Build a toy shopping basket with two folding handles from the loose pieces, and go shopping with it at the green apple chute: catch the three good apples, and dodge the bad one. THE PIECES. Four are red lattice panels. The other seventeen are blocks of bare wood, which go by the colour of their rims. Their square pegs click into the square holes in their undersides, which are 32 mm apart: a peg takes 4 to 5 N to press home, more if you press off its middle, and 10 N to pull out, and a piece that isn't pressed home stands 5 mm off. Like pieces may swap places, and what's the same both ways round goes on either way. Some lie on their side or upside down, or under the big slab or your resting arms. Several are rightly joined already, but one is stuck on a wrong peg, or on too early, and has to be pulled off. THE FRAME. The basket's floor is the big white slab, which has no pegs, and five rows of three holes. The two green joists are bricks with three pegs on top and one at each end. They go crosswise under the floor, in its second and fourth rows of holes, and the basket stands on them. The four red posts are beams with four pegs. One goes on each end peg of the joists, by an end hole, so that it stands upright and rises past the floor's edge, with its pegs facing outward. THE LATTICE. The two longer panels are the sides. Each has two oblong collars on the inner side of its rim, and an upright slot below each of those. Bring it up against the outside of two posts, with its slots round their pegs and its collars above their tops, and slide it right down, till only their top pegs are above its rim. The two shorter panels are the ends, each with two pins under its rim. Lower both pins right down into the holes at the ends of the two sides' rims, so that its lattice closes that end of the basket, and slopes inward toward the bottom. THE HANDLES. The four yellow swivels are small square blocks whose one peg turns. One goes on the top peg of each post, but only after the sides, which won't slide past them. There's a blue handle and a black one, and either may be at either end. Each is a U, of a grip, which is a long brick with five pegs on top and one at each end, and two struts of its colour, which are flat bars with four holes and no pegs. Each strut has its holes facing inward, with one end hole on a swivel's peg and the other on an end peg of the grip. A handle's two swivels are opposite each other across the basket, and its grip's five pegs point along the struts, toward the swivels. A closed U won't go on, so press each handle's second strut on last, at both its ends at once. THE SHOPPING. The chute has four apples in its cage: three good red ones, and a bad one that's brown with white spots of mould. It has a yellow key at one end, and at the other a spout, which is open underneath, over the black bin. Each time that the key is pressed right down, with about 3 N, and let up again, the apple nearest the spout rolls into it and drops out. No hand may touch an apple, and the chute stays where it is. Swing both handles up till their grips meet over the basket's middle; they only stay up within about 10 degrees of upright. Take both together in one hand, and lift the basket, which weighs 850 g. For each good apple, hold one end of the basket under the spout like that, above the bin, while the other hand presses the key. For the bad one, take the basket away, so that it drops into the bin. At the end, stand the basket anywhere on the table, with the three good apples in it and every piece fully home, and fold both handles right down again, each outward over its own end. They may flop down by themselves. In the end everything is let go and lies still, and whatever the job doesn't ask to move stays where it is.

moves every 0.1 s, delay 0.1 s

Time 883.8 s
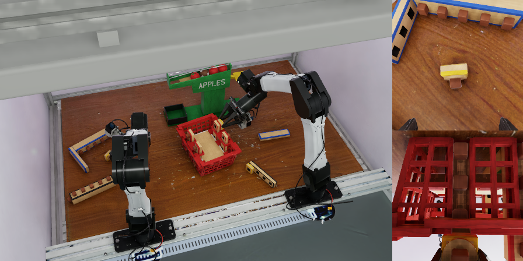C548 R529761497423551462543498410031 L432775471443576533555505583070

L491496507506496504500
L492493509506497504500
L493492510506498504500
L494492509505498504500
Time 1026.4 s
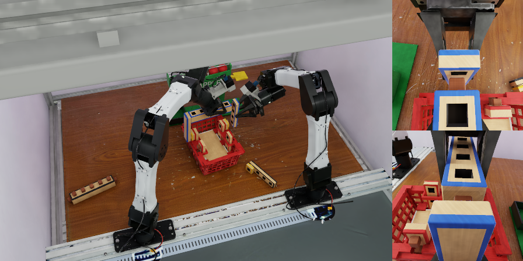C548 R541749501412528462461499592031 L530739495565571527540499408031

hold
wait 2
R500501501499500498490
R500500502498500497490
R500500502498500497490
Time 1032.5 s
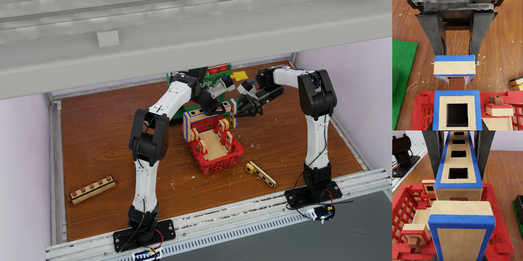C548 R540750501414532461461506592031 L529739496564572527540498409031

R497496497 L496501504501498501490
R497497498501500501490 L497500502501499500490
R497498499 L499499500501500500490
R497499499 L500498499500501499490
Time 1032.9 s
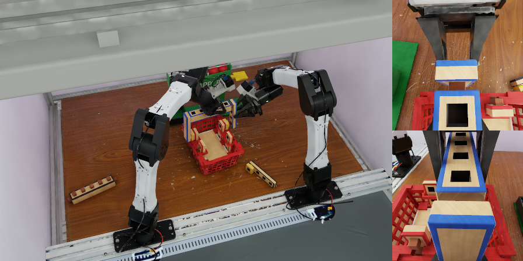C548 R539750501414532461460505592031 L530739496564572527541498409031

R498499498 L501498498
R499499498 L501498498
R499499498 L501498498
R499499497 L501498498
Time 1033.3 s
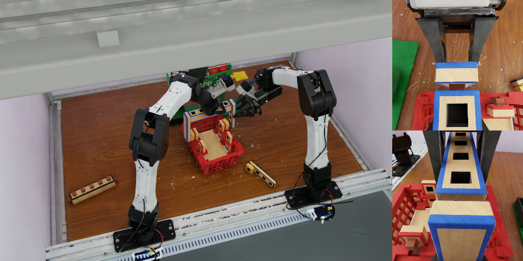C548 R539750501414532461460503591031 L530739496564572527541498409031

R500499497 L501498498
R500499497 L501498498
R500499497 L501498498
R500499497 L501498498
R500499497 L501498498
R500499497 L501498498
R500499497 L501498498
R500499497 L501498498
R500499497 L501498498
R500499497 L501498498
R500499497 L501498498
R500499497 L501498498
R500499497 L501498498
R500498497 L501498498
R500499497 L501498498
R500499498 L501499499
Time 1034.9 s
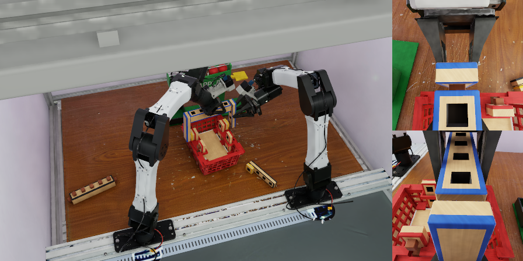C548 R538750501414532461460503591031 L529739496564572527541498409031

R500498498499500499490 L501499499
R500498499
R499497500499501498490
R499497500
R499497500
R499498500499501500490
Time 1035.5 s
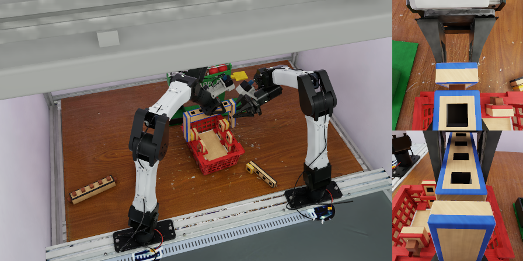C548 R538750501414532461460504592031 L529739496565572527540498409031

R498498500
R498498499498501501490
R498498499498501502490
R498498499497501502490
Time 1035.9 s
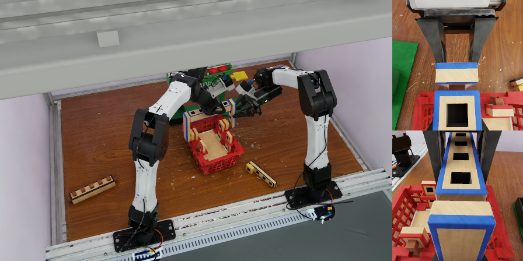C548 R538750501414532461460504592031 L529739496565571527540498409031

R498498499497500502490
R498498499497500502490
R498498499498500502490
R498498499498500502490
R498498499498500503490
R498498500498500503490
R498498500498500503490
R498498499498500502490
R498494498497500503490 L499503500500499502490
R498490497495500503490 L496506501500498503490
R497488496495500504490 L495508502500498504490
R497486496494500504490 L494510502500498504490
R497484495494500505490 L493511503499497505490
R497482495493500505490 L492513503499497505490
R496481494493500506490 L491514504499496506490
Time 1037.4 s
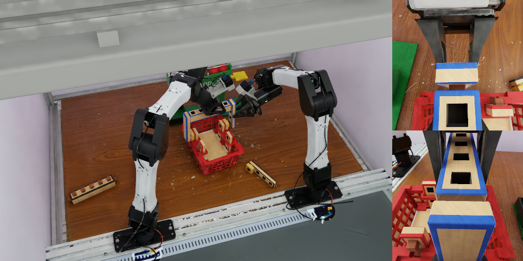C548 R538750501414532461460504592031 L529739496565571526540498408031

R496479494493501506490 L490515504499496506490
R495487496495500504490 L490515504499496507490
R494493498497500503490 L490515504499496507490
R494496499498500502490 L490515504499496507490
R494496498 L492512503499496505490
R494496498497500502490 L494509503499497504490
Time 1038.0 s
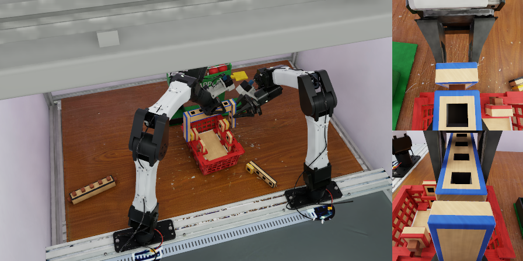C548 R538750500414532461460504592031 L529739496565571526540498408031

R495496497497500502490 L496507502500498503490
R495496497497500502490 L498504501
R495496497497500501490 L499502500500499501490
R495496497497500501490 L501500500
R495496497497500502490 L501500500
R495495497497500502490 L501500500
R495496497497500502490
R495496497497500502490
R495496497497500502490
R495496497497500501490
R495496497497500501490
R495496497497500502490
R495496497497500502490
R498495498496501501490 L498503501500498502490
R501494498495502500490 L495506503500497503490
R500492497495502501490 L494507504500497504490
R500490496494502501490 L493509505500497504490
R499488496494502502490 L492510505500496505490
R499487495493502503490 L491511506500496506490
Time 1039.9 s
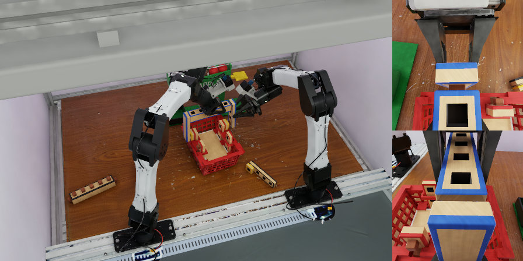C548 R538750501414533461460504592031 L529739496565571527540498408031

R499485494492502503490 L490512507500496506490
R499484493492502503490 L489513507500495506490
R498487494493501503490 L492510505500496505490
R497489495494501503490 L494508504500497504490
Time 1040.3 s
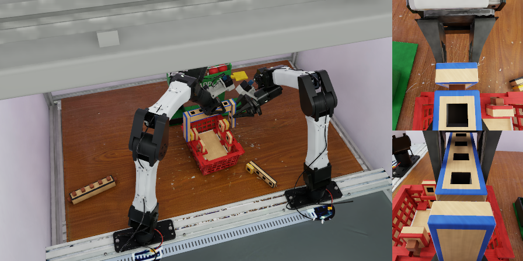C548 R538750501414533461461504592031 L529739496565571527540498408031

R497490495495501502490 L495506503500497503490
R496492496496501502490 L497504502500498502490
R495494496497500502490 L499502501500499501490
R494496497498500502490 L501500499
R495496497
R495496497
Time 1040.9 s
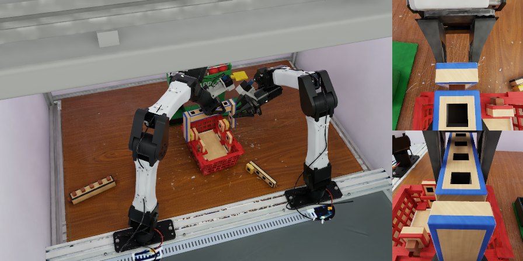C548 R538750501414533462461504592031 L529739496565571527540498408031

R495496496
R495496497
R495496497497500501490
R495496497
R495496496497500501490
R495496496
R495496497
R497496498498500500490
R499497499499500499490
R501498500499500498490
R502498501500501497490
R502498501
R502498501
R502498501
R502498501
R502498501
R502498501
R502498501
R502498501
R500498500499501498490
R499499500
R499499500498501499490
R499499499498501500490
R499499499
R498499499497501501490
R498499499497501501490
R498499499497501501490
R499499499497501501490
R499499499497501501490
R499499499497501501490
R498499499497501501490
R498499499497501501490
R499499499497501501490
R498496498496500501490 L498502501
R498493496495500501490 L496505503501498503490
R498491496495500502490 L495506504501497503490
R498490495494500502490 L494507505501497504490
R498488494494500502490 L493508505501497504490
R498487493493500503490 L492509506501496505490
R498486493492500503490 L491510507501496505490
R498485492492500503490 L491510507501496505490
R496490495495500502490 L491511507501496505490
R495495497497500502490 L491511507501495506490
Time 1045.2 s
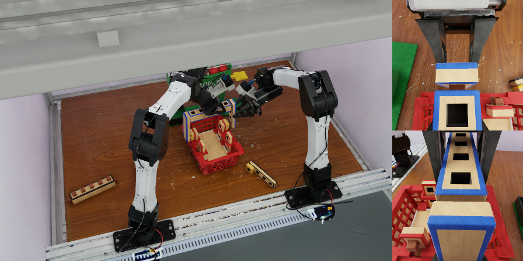C548 R538750500414533462461504592031 L529739496565571526540498408031

R494497498498500501490 L491511507501495506490
R494496498 L493508506501496504490
R495496497 L494506504501497503490
R495496496 L497504502500498502490
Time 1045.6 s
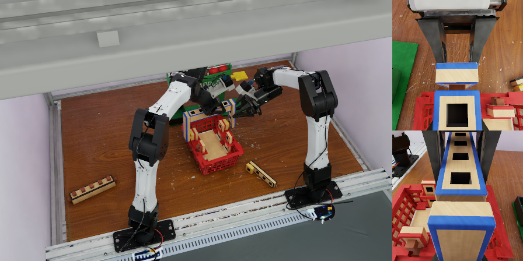C548 R538750501414533462461504592031 L529739496565571527540498408031

R495496496497500501490 L499502501500499501490
R496496496497500501490 L500500500
R496496496497500501490 L501500499500500500490
R496496496497500501490
R495496496497500501490
R496496496497500501490
R496496496497500501490
R496496496497500501490
R495496496497500501490
R495496496497500501490
R496496496497500501490
R498496497495500500490 L498502502501498502490
R501495497493501499490 L495504505502497503490
R501494496492501499490 L494505507502497503490
R501492494492501500490 L493506508502496504490
R500491493491501500490 L491507509502496505490
R500489491490501500490 L490508510503495505490
R500488490489501500490 L489508511503495506490
R500487490488501500490 L488509512503495506490
R497492493493500501490 L488509512503495506490
R495495496497500501490 L488509512503495506490
R494496497 L488509512503495506490
R495496497497500501490 L491507509502496505490
R495496496496500501490 L493506507502497504490
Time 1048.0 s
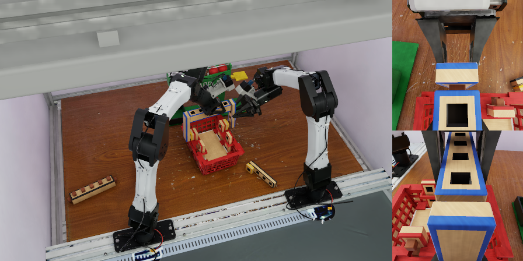C548 R538750501414533462461504592031 L529739496565571527540498408031

R495495496496500501490 L495504505501497503490
R495495496496500501490 L497503503501498502490
R495495496496500501490 L499501501501499501490
R495495496496500501490 L501500499500500500490
R495495496496500501490 L501500499
R495495496496500501490
R495495496496500501490
R496495496496500501490
R495495496496500501490
R495495496496500501490
R495495496496500501490
R496495496496500501490
R495495495496500501490
R498496497497500499490
R500497498497500498490
R501497499497500497490
R503498501498501496490
R502498501498501497490
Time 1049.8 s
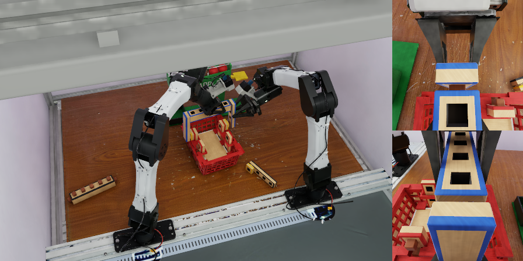C548 R538750501414534462461504592031 L529739496565571527540498408031

R502498500498501497490
R502498500497501497490
R502498500497501497490
R502498500498501497490
R502498500498501497490
R502498500498501497490
R502498500497501497490
R501498500497501498490
R499498499497501498490
R499498499497501498490
R499498499497501499490
R499498499496501500490
R499499499496501500490
R498498498496501501490
R498498498496501501490
R498498498495501501490
R499498498495501501490
R499499498495501501490
R499498498495501501490
R498498498495501501490
R498498498495501501490
R499499498495501501490
R499499498495501501490
R499496496493501501490 L498501502501499501490
R499494494491501500490 L496503505502497502490
R499493493491501501490 L495503507502497503490
R499492492490501501490 L493504508503497503490
R499491490489501501490 L492504509503496504490
R499490489488500501490 L491505511503496504490
R499489488487501501490 L490505512504495505490
R499488487487501501490 L489506513504495505490
R499489487487501501490 L489506513504495505490
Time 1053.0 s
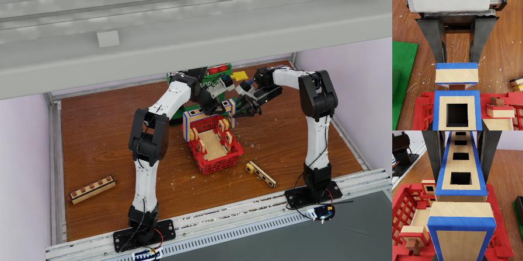C548 R538750501414534462461504592031 L529739496565571527540498408031

R499489488487501501490 L489506513504495505490
R498490490489501501490 L492505510503496504490
R497491491491500501490 L494504508503496503490
R497493493492500501490 L495503506502497503490
R496494494494500501490 L497502504501498502490
R496495496495500501490 L499501502501499501490
R495496497497500502490 L501500499500499500490
R495496497497500502490
R495496497496500501490
R495496497496500501490
R495496497496500501490
R495496497496500501490
R495496497496500501490
R495496497496500501490
R495496497496500501490
R495496497496500501490
R498496496495501500490 L498502503501498502490
R501495496493501500490 L495504506502497503490
R500494494492501500490 L494505507502497503490
R500493493492501500490 L493506508502496504490
R500491492491501500490 L491507509502496505490
R500490491490501501490 L490507511503495505490
R500489490489501501490 L489508512503495506490
R500488489488501501490 L488509512503494506490
R500488489488501501490 L493506508502496504490
R500488489488501501490 L496503504501497502490
R500488489489501501490 L499502502501498501490
R500488489489501501490 L500500500500499500490
R500488490489501501490 L500500500
R498490491491501501490
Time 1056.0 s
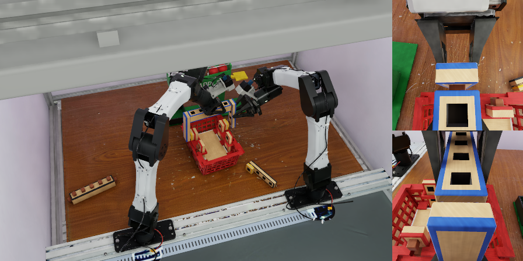C548 R538750500414534462461505592031 L529739495565571526540498408031

R497492494493501501490
R495494496496501501490
R494496498498500502490
R494497498
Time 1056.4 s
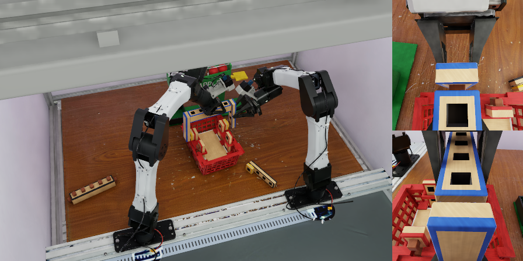C548 R538750500414534462461505592031 L529739495565571526539498408031

R494496497
R494496497
R495496497
R495496497497500501490
R495496497
R495496497497500501490
R495496497497500501490
R495496497497500501490
R497498499498500500490
R499499501499500500490 L500500501500500500490
R499500501
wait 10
R495496498498499504490 L503496502501501498490
R492492495497498509490 L505493504503501497490
R489489492496498512490 L509489506505502495490
R487485489494497516490 L512485508506502494490
R487486490494496515490 L513483510507502493490
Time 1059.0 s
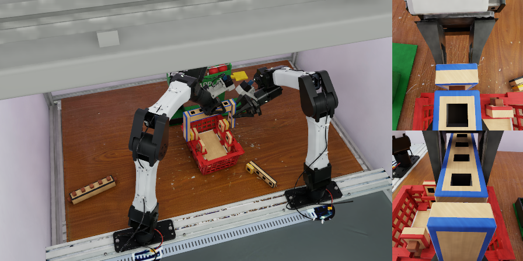C548 R538750500413532461461504592031 L530739495566571526538498408031

R490487493495496512490 L514481511508502492490
R491488494496496511490 L514481512508502492490
R491487492497498508490 L514481512509502492490
R490486491497499507490 L514481511509503492490
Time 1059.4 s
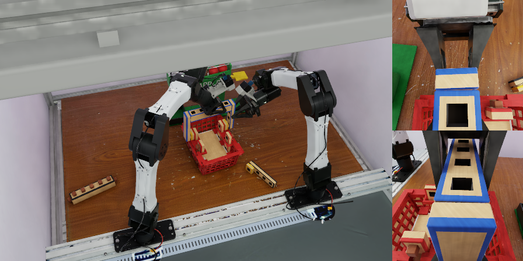C548 R537749499413528460459504591031 L530738495566571526539498408031

R491487491497500509490 L514481511509503492490
R493487491496501510490 L514481511509503492490
R493487492496499511490 L514481511509503492490
R494487493496497511490 L514481511509502492490
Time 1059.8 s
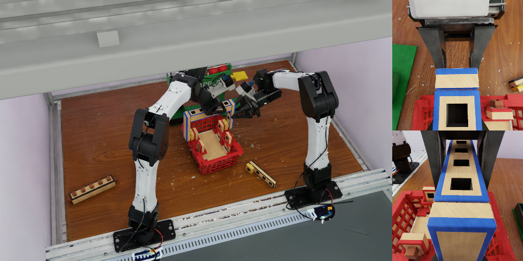C548 R537750499411527462462504592031 L530738495566571526538498408031

R493487493497496509490 L514481511509502492490
R492487493497496508490 L514481511508502492490
R492487493497496508490 L514481511508502492490
R492487493497497508490 L514481512509502492490
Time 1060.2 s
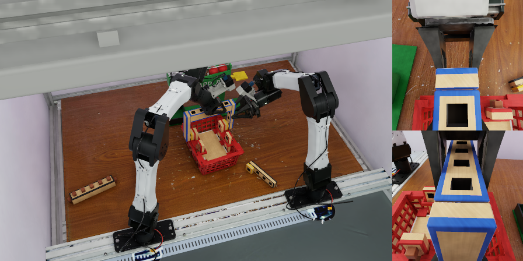C548 R537750499411527462461504592031 L530738495566571526538498408031

R492487493497497508490 L514481512509502492490
R492487493497497508490 L514481511508502492490
R492487493497497508490 L514481511508502492490
R492487493497497508490 L514481512509502492490
R492487493497497508490 L514481511508502492490
R492487493497497508490 L514481511508502492490
R496493497498499504490 L507490506504501496490
R499500501499500499490 L500500501499500500490
hold
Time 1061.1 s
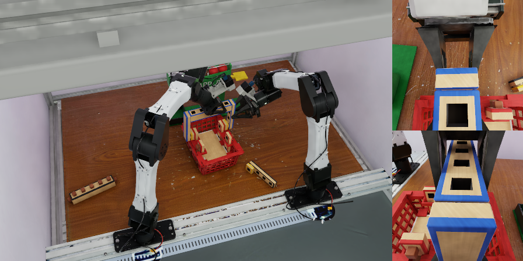C548 R537750499412527462461504592031 L530738495566571526538498408031

hold
R499499501499500501530 L501499501500500499530
R499499500499500501530 L501499501500500499530
R499499500499500501526 L500499501500500499526
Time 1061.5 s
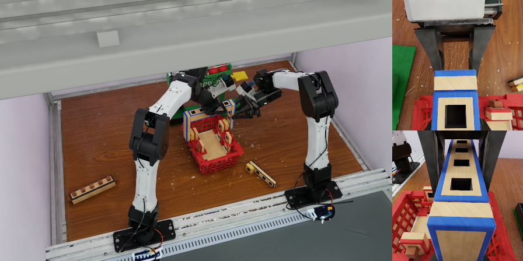C548 R537750499412527461461504592047 L532738494568570524535498406046

R501499503 L488505508499494502500
R502499505 L480509512498491504500
R503499505 L478510513497489505500
R503499504 L477511513497489506500
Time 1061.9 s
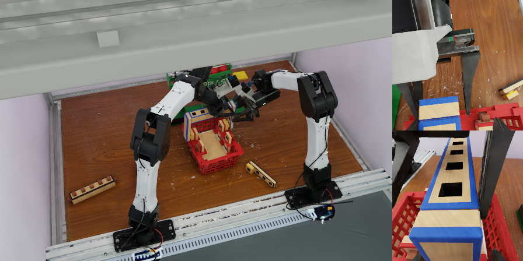C548 R536750498412527460460505592059 L536735492572566521528499404060

R503499504 L477511513497489506500
R503499504 L477511513497489506500
R510497508 L470505510496489506500
R518495511 L464498508496489506500
R522494514499502499500 L458488502497490506500
R526495515497505497500 L452479497497491505500
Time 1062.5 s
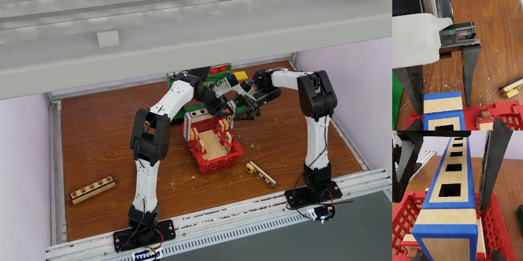C548 R537748500412527460460504592059 L534734493572566521529499404060

R522496510496504496500 L456478493497492505500
R524500511494508493500 L461470487501495505500
R528502514492512490500 L466466482504498507500
R536508505492515491500 L475470479507502509500
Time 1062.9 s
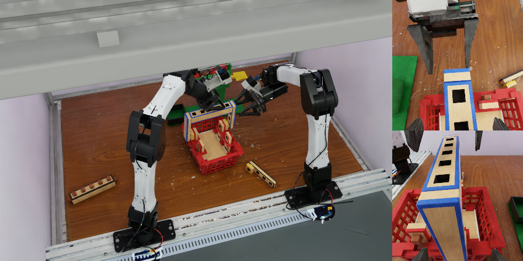C548 R543747504411529465466509594059 L527726492571567523530501405060

R542510492495515493500 L481474479510504510500
R536507486498511496500 L485485482508503510500
R521506479506506499500 L490491482508505512500
R508508471511503501500 L495492481510507514500
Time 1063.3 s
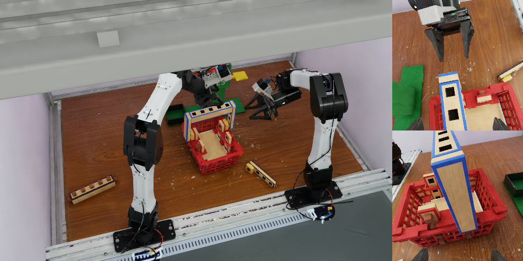C548 R554750501409532475480518596059 L526717487572565524520513403060

R504507475510501500500 L492496486508503513500
R498503482512500501500 L493499486508504514496
R493502487513500501500 L494501486509505516500
R496505489509500501500 L501505483510508518500
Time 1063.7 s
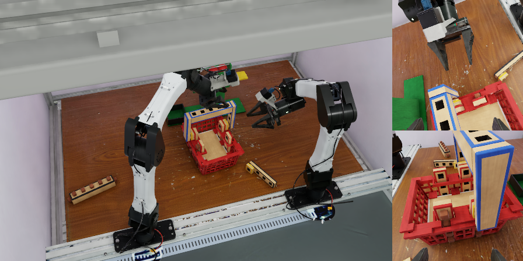C548 R555752492408533478480509598059 L531713481571567521505524403058

R498501496506501500500 L506511482509510519500
R501500506504502500500 L508524485506511521500
R502502505503502500500 L509532489504510523500
R503502503 L510542492502509524500
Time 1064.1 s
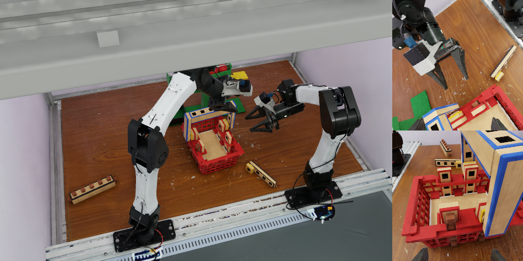C548 R554752490408534479480504598060 L540711472569571515483537409057

R503502501 L509547491500508525500
R503502500 L500539495500504522500
R503502500 L499538497500503521500
R503501500 L499538496500503521500
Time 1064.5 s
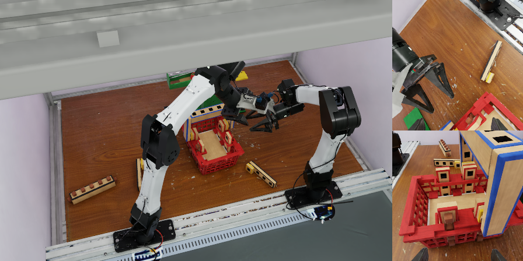C548 R553752490408534480480504598060 L550721466560580505461535415057

R503501500 L499539496500503521500
R503501500 L501544494499503522500
R503501500 L500545494500503523500
R503501500 L499544495500503522500
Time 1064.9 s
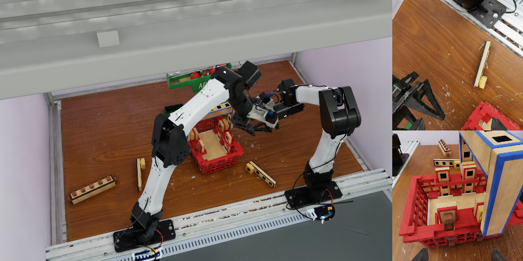C548 R553752490408534480480504598060 L557729461551586499447530421057

R503501500 L498546494500503523500
R503501500 L497547494500503523500
R503500500 L497547494501502523500
L489536499501499520500
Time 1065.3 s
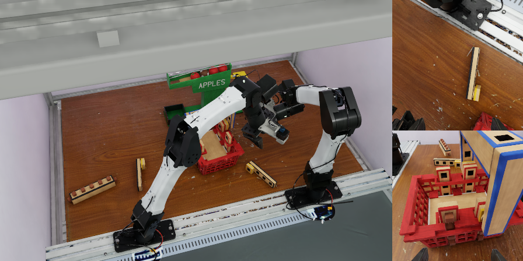C548 R554752490408534480480503598060 L565740455540592493435523428057

L488536499502499520500
L488537499503500520500
L492544497503501522500
L489538499502499520500
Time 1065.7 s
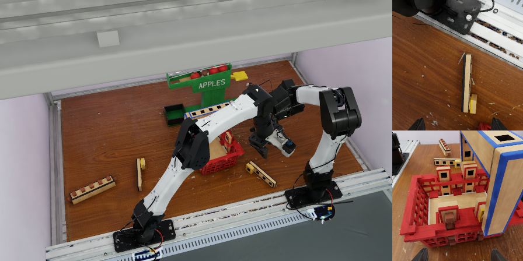C548 R554752490408534480480503598060 L569749450530595490428516433057

L488539500503499521500
L485537502504498520500
L486536503505498520500
L484533502504498519500
